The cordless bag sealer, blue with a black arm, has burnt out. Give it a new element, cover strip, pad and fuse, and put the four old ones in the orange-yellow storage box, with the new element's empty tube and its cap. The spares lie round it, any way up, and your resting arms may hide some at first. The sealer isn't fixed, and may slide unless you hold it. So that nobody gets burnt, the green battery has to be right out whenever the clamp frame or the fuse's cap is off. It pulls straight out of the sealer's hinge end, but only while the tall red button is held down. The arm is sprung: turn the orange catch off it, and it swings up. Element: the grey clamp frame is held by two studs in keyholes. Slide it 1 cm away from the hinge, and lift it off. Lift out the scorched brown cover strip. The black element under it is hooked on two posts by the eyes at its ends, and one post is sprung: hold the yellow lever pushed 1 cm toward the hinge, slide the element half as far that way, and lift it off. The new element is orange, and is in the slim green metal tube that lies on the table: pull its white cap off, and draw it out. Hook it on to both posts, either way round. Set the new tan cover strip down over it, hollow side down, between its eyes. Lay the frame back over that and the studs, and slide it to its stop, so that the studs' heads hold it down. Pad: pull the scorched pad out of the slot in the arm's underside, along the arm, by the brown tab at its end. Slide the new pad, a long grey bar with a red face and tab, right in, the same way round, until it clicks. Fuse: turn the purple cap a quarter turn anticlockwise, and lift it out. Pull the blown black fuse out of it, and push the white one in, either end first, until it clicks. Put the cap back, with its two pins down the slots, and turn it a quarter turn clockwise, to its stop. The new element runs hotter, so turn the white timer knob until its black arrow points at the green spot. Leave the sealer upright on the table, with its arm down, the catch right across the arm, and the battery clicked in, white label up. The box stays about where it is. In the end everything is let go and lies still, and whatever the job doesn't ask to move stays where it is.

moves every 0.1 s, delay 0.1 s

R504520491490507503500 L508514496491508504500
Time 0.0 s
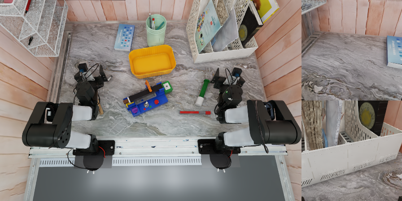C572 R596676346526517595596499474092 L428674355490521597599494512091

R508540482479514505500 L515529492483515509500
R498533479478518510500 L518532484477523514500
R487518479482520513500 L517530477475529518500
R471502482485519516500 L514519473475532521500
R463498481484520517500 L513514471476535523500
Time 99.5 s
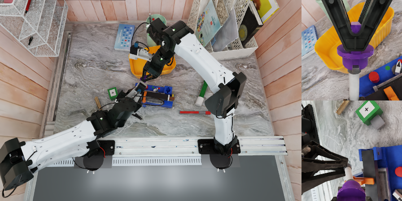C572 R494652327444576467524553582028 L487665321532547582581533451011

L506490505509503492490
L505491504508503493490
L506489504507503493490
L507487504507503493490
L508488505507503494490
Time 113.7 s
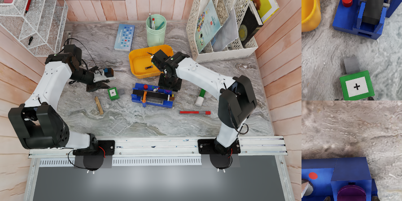C572 R523686328498600501597502477041 L453673325553585500509495401027

L501500492494499507505
L501499484488498515505
R497492502500499501500 L517490485489500522512
R494484503500499502500 L531480490493503525510
R493475505504500511500 L542478493498504525513
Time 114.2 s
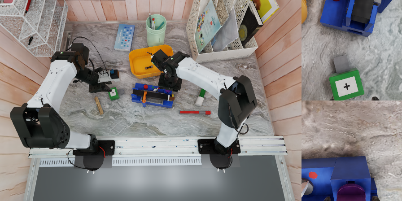C572 R523684328498600502597503477041 L459671321539592491505489401040

R495471505507500519500 L544483492501503525509
R510473493508501527500 L543494490502501525512
R521472488510501533500 L544501492503501525508
R526475484510500535500 L546512489504503523509
R522477485511498537500 L548518486505506521506
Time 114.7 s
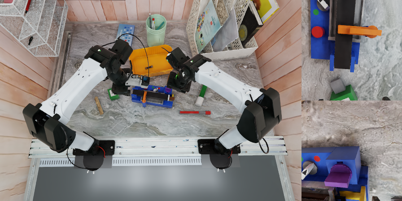C572 R533677323474596509592527470041 L482667315512599493491494401057

R518478490514499537500 L536518487504504517505
R519477493517500537500 L526514494504502514500
R514478501521501534500 L511508502504498509500
R510479507525502531500 L502504507503497506500
R495490503524500527500 L499502507502497504500
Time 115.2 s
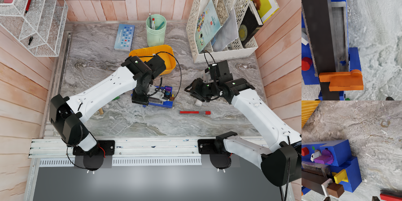C572 R549674318442575531568566467041 L492672309496600496484495401062

R483499496523498524500 L500502506502498503500
R475509487517495520505 L501502506501498502500
R473513484513494517505 L501502506
R476508489510495513500 L501502505
R481502494509496510500 L500501502
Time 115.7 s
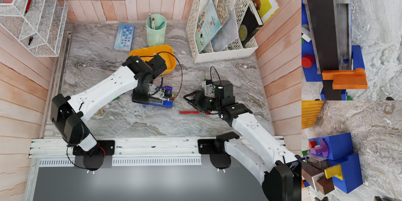C572 R543686310430562535557578474045 L493672310495600497486496401062

R487492502510498508500
R491488505509498506500
R493488505508498505500
R494490503507498504500
R495491502506498504500
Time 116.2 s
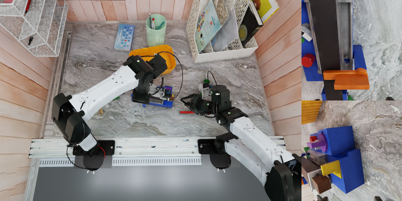C572 R542685310428559537554581477045 L492672310494600497486496401062

R495492502506498503500
R495493501505498503500
R496495500503498502500
R498497500502498502500
hold
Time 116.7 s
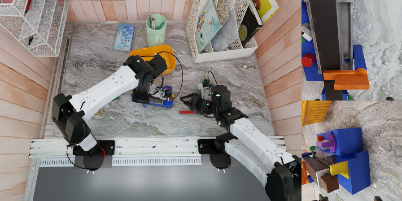C572 R541683311426555539552583481045 L492672310494600497486496401062

hold
hold
hold
R501502500
R501502500
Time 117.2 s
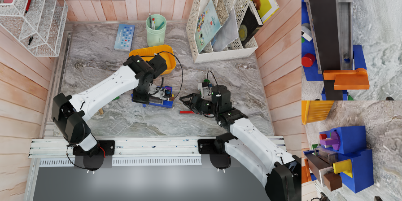C572 R540683310425554538551584482045 L492672310494600497486496401062

hold
hold
R494499504500502500500 L501508501
R487497508501503500500 L501515502501499499500
R482497509501503500500 L500520502
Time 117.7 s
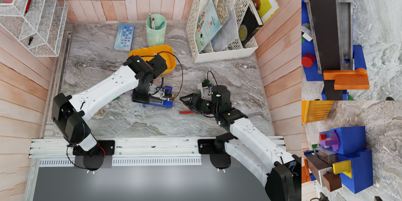C572 R539684310425554537552584483045 L493673310494600497486496401062

R480496510501503501500 L499521501500499500500
R481495511501504501500 L501515502
R480494511501503501500 L501512503
R485491511501503501500 L500510502500498499494
R491490511502504502500 L500508502500498500494
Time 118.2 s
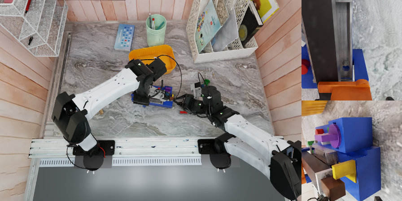C572 R531686310424556534553583483045 L492678310494600497486496401060

R497490510501504501500 L500506502
R498492508501504501500 L500506501
R498493507501503501500 L499506501
R498492507501503501500 L499506501
R497494506 L499505500500499500494
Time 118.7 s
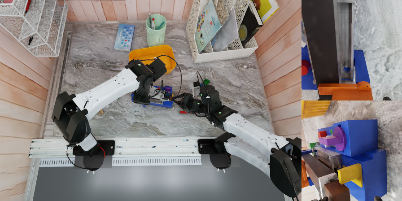C572 R531685311425555536552583482045 L493678311495600497487496401057

R497497505 L499504500500500500494
R499504502 L500502500500500500488
R500509500 L500500500500500500488
R502512498498500499500 L500500500500500500488
R505515495496501497500 L499500500500500500488
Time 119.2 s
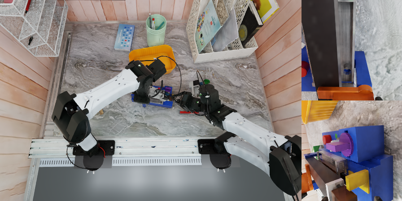C572 R530684313425554538551584482045 L493679311495600497488497401040

R505514494496500497500 L499500499499500500488
R505512494497500498500 L499500499499500500494
R505512493497500498500 L499500499499500500494
R505511494497500498500 L499500499499500500494
R505511494497500498500 L499500499499490500504
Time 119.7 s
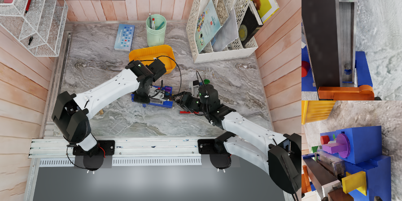C572 R530685313425555538552584482045 L493679311495600497488497401040

R505510494497500498500 L498500499499479500500
R504509495497500498500 L497500499499466500500
R504509495498500498500 L497500499499459500500
R503508495498500498500 L496500498499453499500
R503506496 L496500498500450499500
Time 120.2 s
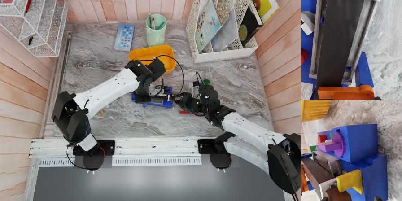C572 R531686312425555538552583481045 L492679311495600495523496403040

R502506496498500498500 L496500497500448499500
R503506496498500498500 L496500497500447499500
R502506496498500498500 L497500497500447499500
R503506497498500498500 L497500496500447499500
R502505497497500498500 L498500496501448499500
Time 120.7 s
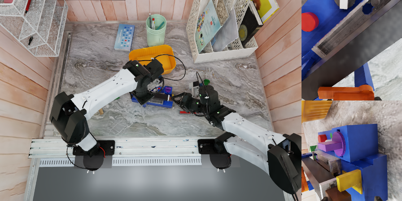C572 R531686312425555538552583482045 L491679311499600493575496434040

R502505497 L498500496501448499500
R501504497 L499500496501455499500
R501504498 L499500496501461500500
R502504498 L499500497501471500500
R502504498 L500500497501478500500
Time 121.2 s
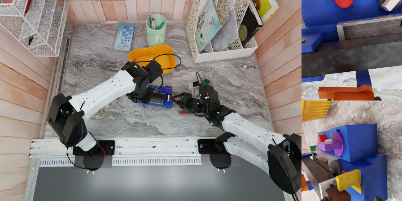C572 R531686312425555538552583481045 L491679310503600493598496480040

R501504498 L500500498502487500500
R501504498 L500500498502492500500
R501504498 L500500499502496500500
R502503499 L500500499501496500500
R502503499 L500500499501496500500
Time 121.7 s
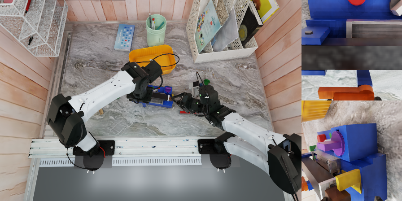C572 R531686312426555537552583481046 L491679310504600493599496488040

R501503499 L500500499501496500500
R501503498 L500500499501496500500
R501503499 L500500500501496500500
R502503499 L500500500501497500500
R501503499
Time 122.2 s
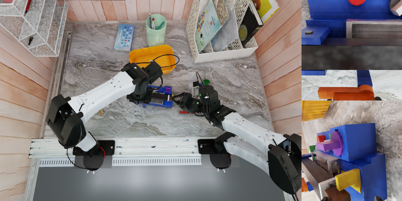C572 R531686312426555537552583481046 L491679309504600494599496490040

R501503499
R501503499 L500500502
R501503499 L500500502
R501503499
R501502499 L500500502501499500521
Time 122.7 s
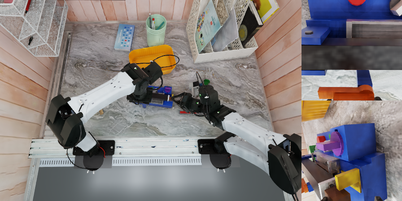C572 R531686312426555537552583481046 L491679309504600494600496491040

R501502499 L500500502501500500521
R501502499 L500499502501502500514
R501503499 L500497502501504500500
R501502499 L500497502501505500500
R501502499 L500497501500504500500
R499500501501500501500 L500489501500507500500
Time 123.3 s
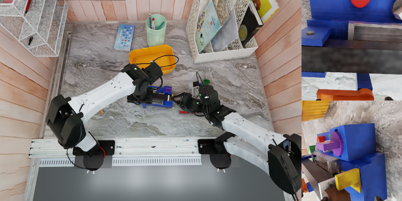C572 R531686312426556537552583481046 L491680309504600495600496495060

R497498502502500501500 L500481501500509500500
R496494502 L504472505504517496500
R496490502 L506469507508524492500
R496486502 L504472503511532488500
R495484502 L503473501513537484500
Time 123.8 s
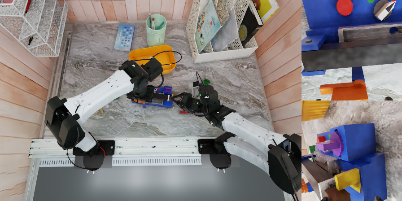C572 R531686312426556537553583481046 L492672311509600499596492475060

R494479503502499502500 L503478498514541482500
R492473505504499504500 L506483497513544481500
R492473506505499505500 L511485498513545481495
R491474508506499506500 L514485499513547480495
R490474509508499507500 L517484500514547479500
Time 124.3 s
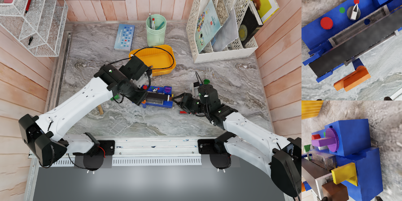C572 R532686310428561535556579477046 L489666311528596505572483432056

R489473510508499507500 L519484500514548479500
R489473511508499507500 L523483502515548479500
R489473511508499507500 L526483504516549479500
R488471509507498507500 L526484506515547480500
R488467508506496506500 L527486508513545481500
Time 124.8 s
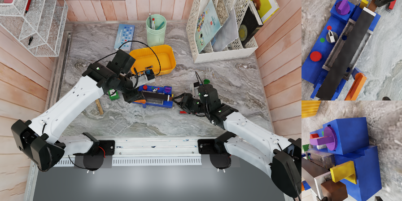C572 R532686310429562534557579476046 L492663312546589498525485404056

R487462509506495506500 L526486511511538483495
R485459511507494507500 L524485511509532484495
R484458511509493507494 L519487505505524487500
R484457511509492507494 L516488500502518489500
R483457511509492507493 L513490495500512491500
